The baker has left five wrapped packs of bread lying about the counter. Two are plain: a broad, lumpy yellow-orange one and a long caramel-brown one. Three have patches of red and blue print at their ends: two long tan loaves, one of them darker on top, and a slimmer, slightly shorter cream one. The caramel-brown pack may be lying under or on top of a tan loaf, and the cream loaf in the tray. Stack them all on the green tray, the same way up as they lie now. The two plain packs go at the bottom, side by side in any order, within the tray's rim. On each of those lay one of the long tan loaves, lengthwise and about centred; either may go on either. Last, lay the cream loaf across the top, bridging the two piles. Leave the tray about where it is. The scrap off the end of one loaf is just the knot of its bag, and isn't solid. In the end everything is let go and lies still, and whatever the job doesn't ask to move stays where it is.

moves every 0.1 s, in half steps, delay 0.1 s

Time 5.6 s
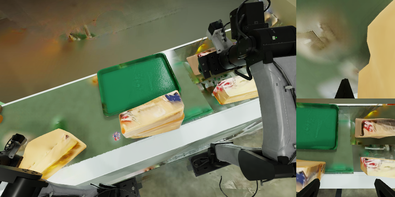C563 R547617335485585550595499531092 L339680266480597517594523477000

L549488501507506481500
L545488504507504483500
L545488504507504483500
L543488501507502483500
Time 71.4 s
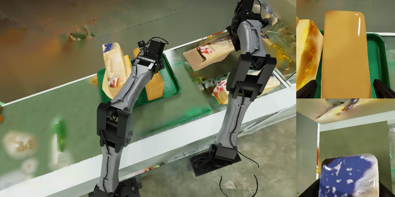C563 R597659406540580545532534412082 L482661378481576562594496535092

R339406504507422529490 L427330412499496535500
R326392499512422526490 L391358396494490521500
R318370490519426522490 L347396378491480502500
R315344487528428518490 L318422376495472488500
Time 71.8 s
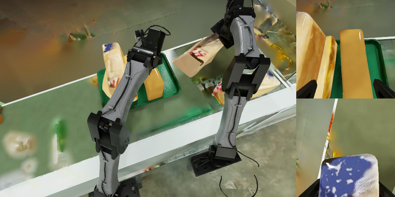C563 R574657407513586549557534426082 L476641370474573563594506533092

R317326479534434513490 L313448371496468476500
R322316470537438510490 L331460373502468469500
R326318463538442504490 L349464383507466467500
R329328460537444502490 L356468389509462465500
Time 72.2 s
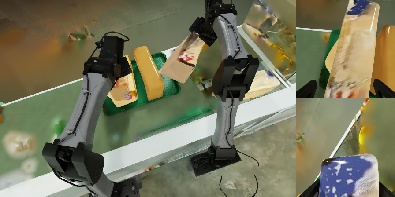C563 R546649405493584554578538450082 L444637349470579553588502548092

R334338455540446498490 L363468403508458469500
R338340454542446497490 L371472409505458472500
R344334449549446497490 L402476426504464478500
R350330451554448498490 L430482429499472481500
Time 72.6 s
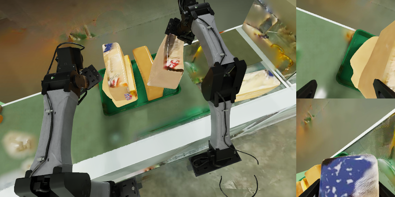C563 R517642399480581555591537479082 L419635336469582548574489566092

R357330453560448502490 L471484447497482487500
R365336457561450506490 L497484458498490491500
R390360468553456510490 L509480467502494494500
R410380480548464513490 L506476471501494496500
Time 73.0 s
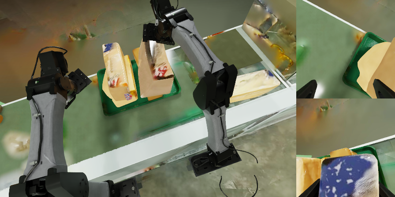C563 R491635390466574558593534512082 L411635332469584544568487572092

R445404497537476516490 L506476471501494496500
R466418510528484518490 L506476471501494498500
R488404515526492519490 L508476471502494499500
R493402517525494521490 L506476471502494499500
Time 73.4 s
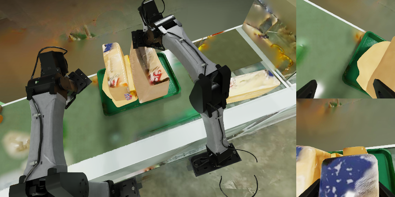C563 R481636387460572557592531526082 L412636332470585544568486572092

R494404513523496521490 L506476471502494499500
R494406513521496520490 L504476470502494499500
R497406512521496520490 L506476471502494499500
R497408512521496520490 L505478472502494499500
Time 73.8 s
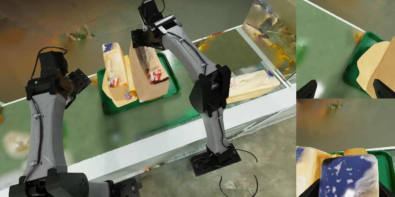C563 R481636388459571557591531527082 L412636332470584544568486572092

R497408512521496520490 L505478472502494499500
R497408512521496520490 L503478472502494499500
R497408512520498520490 L503476472502494499500
R497408512520498520490 L505476472502494499500
R501410511520498518490 L505476472502494499500
R501412511520498518490 L505476472502494499500
R503412511520500518490 L503476472502494499500
